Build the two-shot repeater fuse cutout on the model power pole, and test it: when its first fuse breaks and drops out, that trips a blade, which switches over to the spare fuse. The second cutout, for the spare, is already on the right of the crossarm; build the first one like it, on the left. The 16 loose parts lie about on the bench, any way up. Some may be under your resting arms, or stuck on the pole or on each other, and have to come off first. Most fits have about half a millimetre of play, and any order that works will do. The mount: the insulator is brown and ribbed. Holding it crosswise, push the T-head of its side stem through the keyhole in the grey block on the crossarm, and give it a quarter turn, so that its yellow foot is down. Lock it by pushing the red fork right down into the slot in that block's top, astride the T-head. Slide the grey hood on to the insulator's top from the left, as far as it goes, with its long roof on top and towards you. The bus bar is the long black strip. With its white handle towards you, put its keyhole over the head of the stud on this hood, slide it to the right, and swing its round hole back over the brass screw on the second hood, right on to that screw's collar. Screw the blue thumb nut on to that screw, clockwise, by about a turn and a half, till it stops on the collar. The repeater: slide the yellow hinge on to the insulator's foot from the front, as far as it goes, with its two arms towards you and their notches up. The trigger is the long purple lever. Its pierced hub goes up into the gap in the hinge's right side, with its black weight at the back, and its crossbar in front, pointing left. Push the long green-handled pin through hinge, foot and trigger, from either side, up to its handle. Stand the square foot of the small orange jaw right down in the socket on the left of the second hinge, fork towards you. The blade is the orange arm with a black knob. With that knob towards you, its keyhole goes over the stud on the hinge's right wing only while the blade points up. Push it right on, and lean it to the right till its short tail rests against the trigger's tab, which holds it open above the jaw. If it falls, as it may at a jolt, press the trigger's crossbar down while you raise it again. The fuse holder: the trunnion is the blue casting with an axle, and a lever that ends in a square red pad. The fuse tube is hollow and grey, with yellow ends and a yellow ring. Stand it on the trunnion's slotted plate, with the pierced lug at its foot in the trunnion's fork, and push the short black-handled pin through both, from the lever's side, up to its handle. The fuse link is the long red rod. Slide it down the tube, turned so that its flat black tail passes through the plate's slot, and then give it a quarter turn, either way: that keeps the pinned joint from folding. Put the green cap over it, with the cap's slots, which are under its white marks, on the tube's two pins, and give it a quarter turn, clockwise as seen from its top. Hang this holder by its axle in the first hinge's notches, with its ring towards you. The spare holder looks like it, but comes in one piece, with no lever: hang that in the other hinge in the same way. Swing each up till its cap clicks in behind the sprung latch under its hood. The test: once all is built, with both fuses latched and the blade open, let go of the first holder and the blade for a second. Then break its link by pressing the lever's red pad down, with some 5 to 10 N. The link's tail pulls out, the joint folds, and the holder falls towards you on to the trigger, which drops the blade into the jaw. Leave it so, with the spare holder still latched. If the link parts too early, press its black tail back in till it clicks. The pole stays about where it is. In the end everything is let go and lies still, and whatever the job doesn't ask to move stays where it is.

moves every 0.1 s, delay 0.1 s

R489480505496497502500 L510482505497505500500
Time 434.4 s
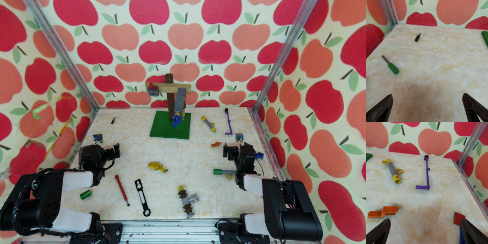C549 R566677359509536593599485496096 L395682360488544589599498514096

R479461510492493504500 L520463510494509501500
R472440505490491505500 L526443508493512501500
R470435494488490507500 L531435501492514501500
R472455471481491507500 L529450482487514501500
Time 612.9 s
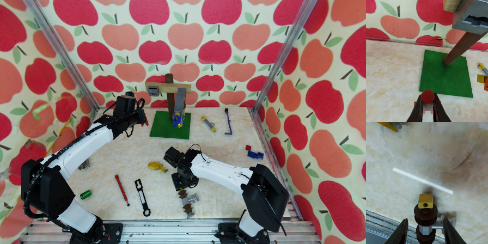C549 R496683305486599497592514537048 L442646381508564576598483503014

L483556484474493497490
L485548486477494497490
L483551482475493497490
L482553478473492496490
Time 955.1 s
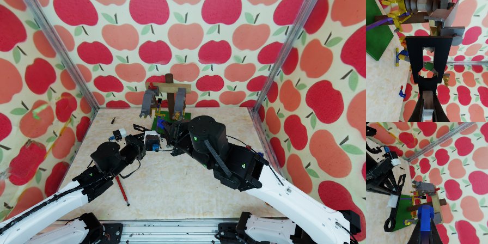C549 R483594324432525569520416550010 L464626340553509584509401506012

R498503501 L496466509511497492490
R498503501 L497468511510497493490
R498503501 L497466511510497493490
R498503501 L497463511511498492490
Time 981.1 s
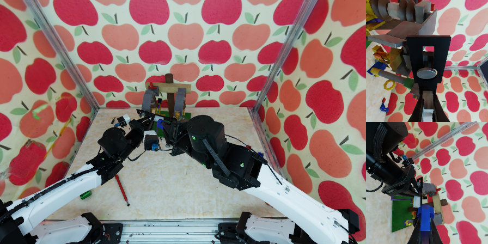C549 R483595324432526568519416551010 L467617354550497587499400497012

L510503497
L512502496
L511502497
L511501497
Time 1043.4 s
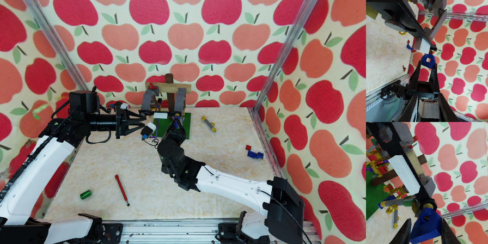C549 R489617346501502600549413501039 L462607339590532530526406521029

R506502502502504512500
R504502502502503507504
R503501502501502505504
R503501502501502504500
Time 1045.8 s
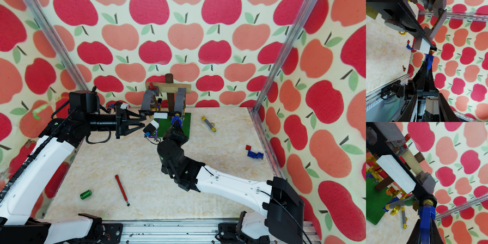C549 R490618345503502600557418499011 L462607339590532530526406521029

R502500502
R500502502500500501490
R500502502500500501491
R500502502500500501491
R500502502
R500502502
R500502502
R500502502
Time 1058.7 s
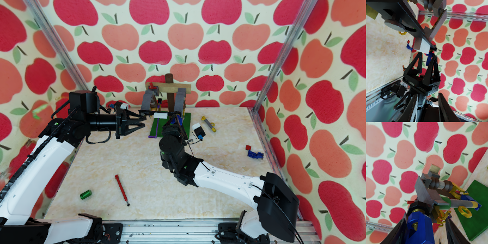C549 R491619351510499599556583495055 L462607339590532530526406521029

R500492499492500418500
R500492498492500419500
R499492498492500419500
R499492498492500419500
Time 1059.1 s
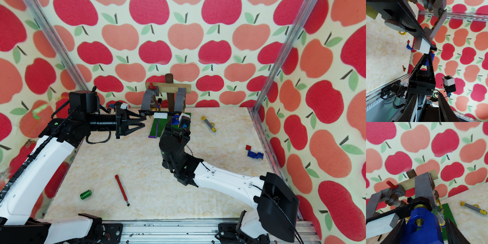C549 R491620351509499600596528492055 L462607339590532530526406521029

R500491498492500419500
R500490498493500420500
R499490498493500420500
R499490498493500420500
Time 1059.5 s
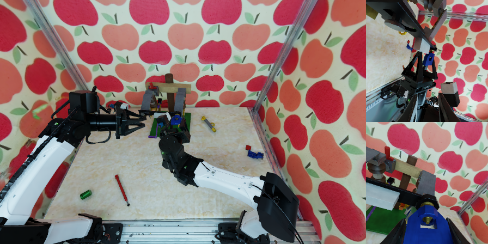C549 R491620351507501600582442495055 L462607339590532530526406521029

R499489498495500443500
R499489498498500466500
R499489498500500484500
R499489498501500494500
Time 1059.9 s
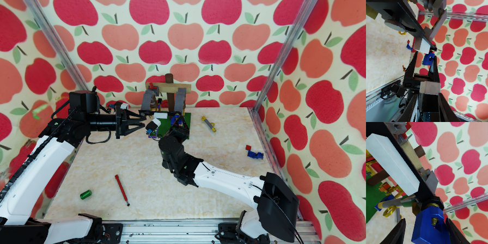C549 R492621351508502600545411498055 L462607339590532530526406521029

R499489499
R498489499
R498489498
R498489498502499502500
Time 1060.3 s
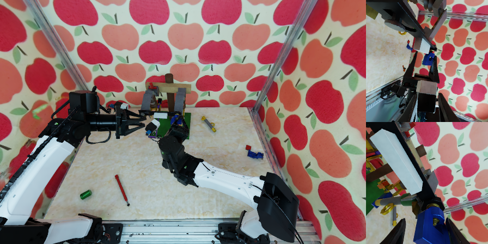C549 R492621351508502600542409498055 L462607339590532530526406521029

R498489498502500502500
R499489499502500503500
R499489498502500503500
R498489499502500503500
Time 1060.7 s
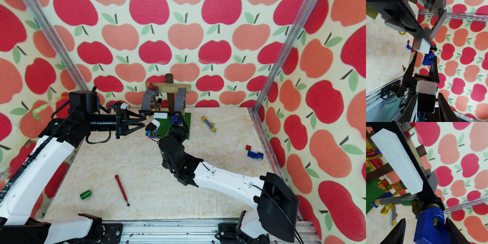C549 R492621351508502600542409498055 L462607339590532530526406521029

R498489498502499503500
R498489498502499503460
R498489498502499503460
R497491498502499503462
R494497499500498500477
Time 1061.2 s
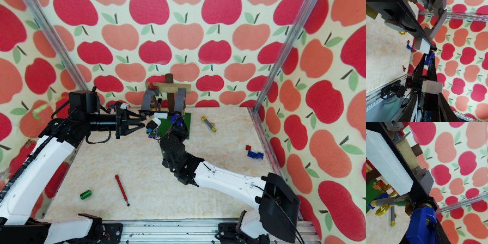C549 R493618351510501599544410496023 L462607339590532530526406521029

R494498499500498500477
R494497499500498500477
R494497499
R495497499
R494497499
R494497499
R494497499
R494497499
R494497499
R495498499
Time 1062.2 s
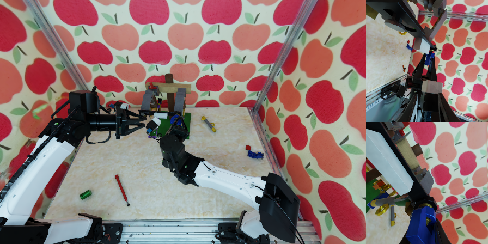C549 R493618351510501599543410496023 L462607339590532530526406521029

R495498499
R495498499501498502490
R495498499501498502490
R495498499501498502490
R495498499501498501490
R495498499501498501514 L497499499
R495497499501498502513 L495498498
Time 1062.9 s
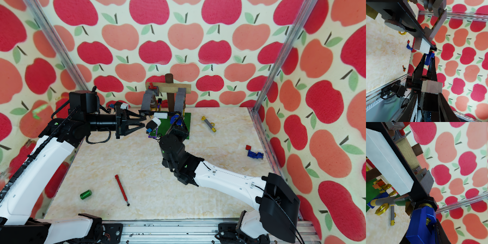C549 R493618351510501599543410497023 L462607339590532530526406521029

R492497495501496500512 L493497497
R495495493 L493496496
R496495492501498500500 L493495496
R496495490501498499500 L493493495
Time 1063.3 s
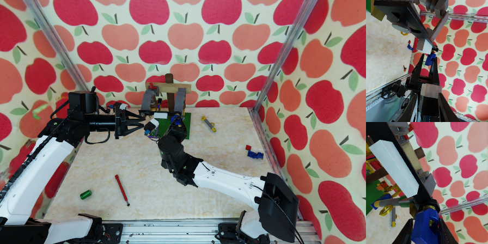C549 R491619350507501600542409498035 L461608339590533530526406523029

R497496489500498498500 L493492494
R498496490 L494492494
R501496493 L493492494
R508494497 L492491493
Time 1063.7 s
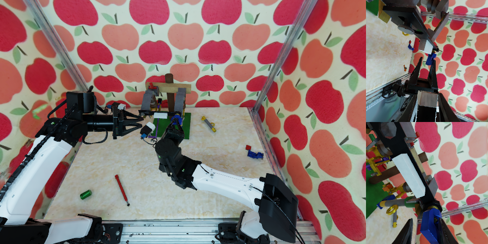C549 R487619347503502600539408501035 L459608339590533530527406523029

R509493498 L494491493
R509493498 L496492494
R509493498 L499493494
R509493498 L499492495
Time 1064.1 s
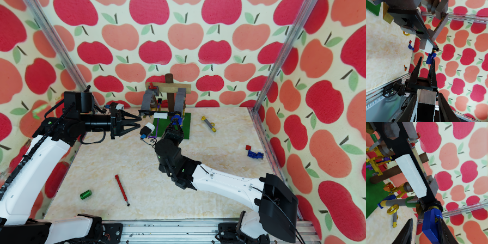C549 R487619347503502600539408501035 L458608338590533530527406523029

R509493498 L499492495
R509493498 L498492495
R508494498 L498493495
R507497499 L499493495
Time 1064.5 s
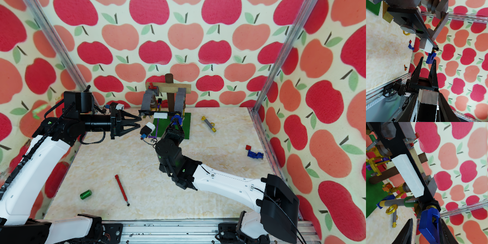C549 R488617347503501600540409500035 L458608338590533530527406523029

R505500500 L499493496
R504503501 L498493496
R503503501 L499493496
R503503501 L499493496
R503503500 L498493496
R503503501 L498493496
R503503501 L498493496
R503503501 L499493496
R503503501 L499493496
R503503501 L499493496
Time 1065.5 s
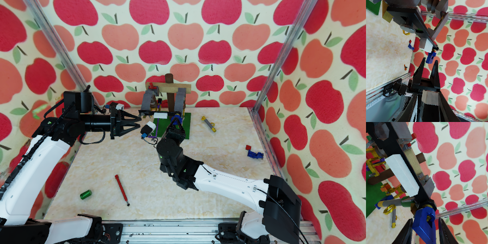C549 R489617347503501600541409499035 L458607338590533529527406523029

R503503501 L499494496
R502503500 L499494496
R501503500 L499494497
R501502500 L499495497
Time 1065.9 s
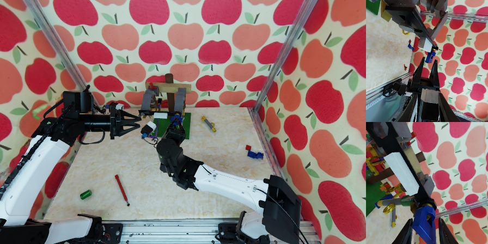C549 R489617347504501600541409499035 L458607338590532529526406523029

L499495497
L499495497
L499495497
L499495497
L499495497
L499495497
L499496498
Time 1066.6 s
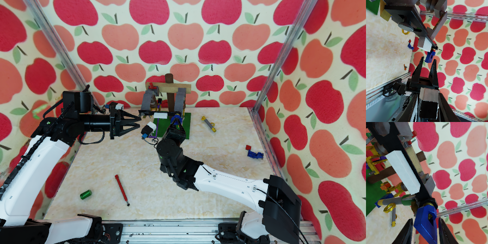C549 R489618347504501600540408499035 L458606338590532529526406522029

L499497498
hold
hold
hold
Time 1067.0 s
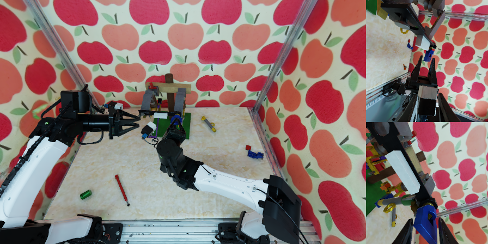C549 R489617347504501600541409499035 L457606337590532529526406521029

R500500500500500500464
R500500500500500500464
R500500500500500500485
R499503500499500499491
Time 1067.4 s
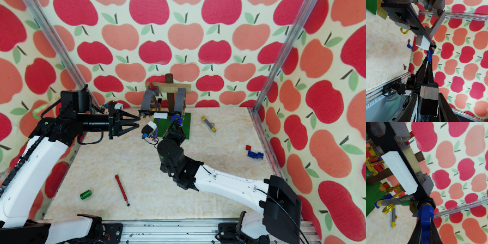C549 R490617347505500600542409498010 L457606337590532529526406521029

R498503500499500499491
R499503501499500499491
R499503501
R499503501
R499503500
R499503501
R499503501
R499503501
R499503500
R499503500
R499503501
R499503501
R499503501
R499503500
R499503500
R500502502500499499491
R502502504501499499491
R502502503
R502502503
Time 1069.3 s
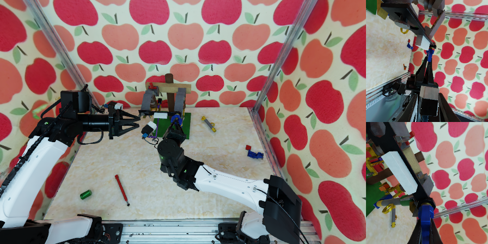C549 R490617347504500600542409498010 L457606337590532529526406521029

R502502503
R502501503
R502501503
R502502503
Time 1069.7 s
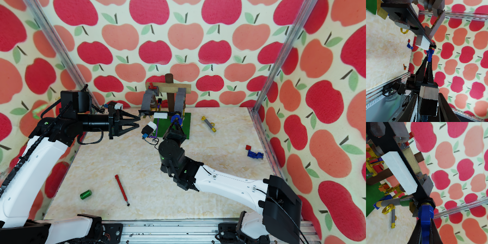C549 R490617347504499600542409498010 L457606337590532529526406521029

R502502503
R502502503
R502502503
R502502503
R502502503
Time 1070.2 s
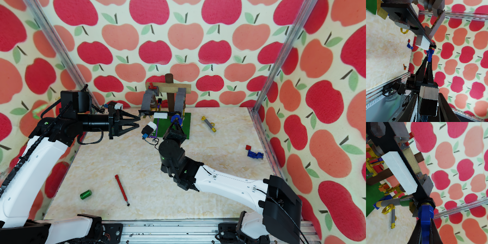C549 R490617347504499600542409498010 L457606337590532529526406521029

R502501503
R502501503
R501501503
R501502503501501522506
R502502503503500545500
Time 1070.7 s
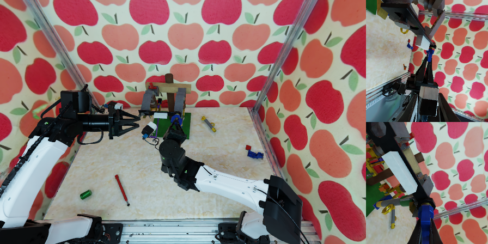C549 R490617347503499600544410498010 L457606337590532529526406521029

R502501503504500564500
R501502502505500574500
R501502502505500579500
R501503502506499581500
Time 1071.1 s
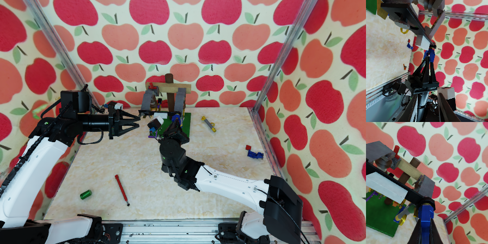C549 R489616347504497600589454495010 L457606337590532529526406521029

R500503502506499582500
R499503501506499582500
R499503501505499583500
R498503501506498583500
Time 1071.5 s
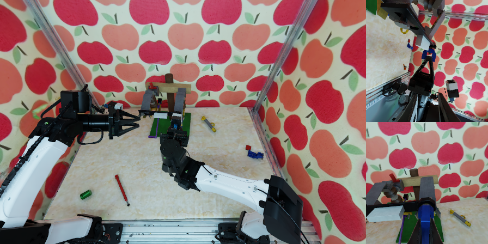C549 R490616347506496600595530495010 L457606337590532529526406521029

R497504501506498583500
R497503501506498583500
R496503500506498583500
R496502500506497583500
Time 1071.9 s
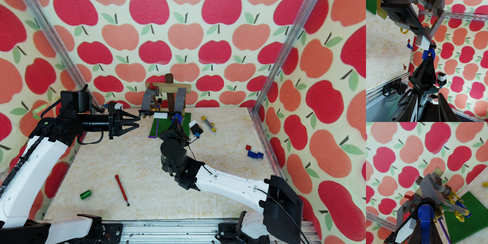C549 R490616347508496600554584498010 L457606337590532529526406521029

R495502500506497583500
R495501500507498583500
R495500499505498561500
R495500499503498538500
